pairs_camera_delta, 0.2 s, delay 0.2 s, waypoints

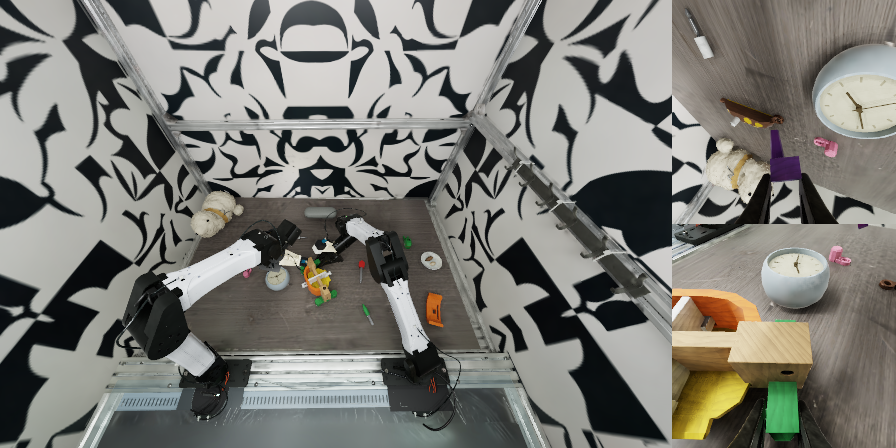R -71 158 867, -76 64 12, -49 -68 54, 22. L -230 118 765, -31 20 93, -18 95 -26, 19. Camera 801, 1 -63 -78

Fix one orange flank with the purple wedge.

R: position x=+1 y=+0 z=+2 rotation rx=+0.6 ry=+0.8 rz=-0.6 grip=-22 | L: position x=+23 y=+4 z=-40 rotation rx=-3.9 ry=+4.4 rz=+19.3 grip=-19
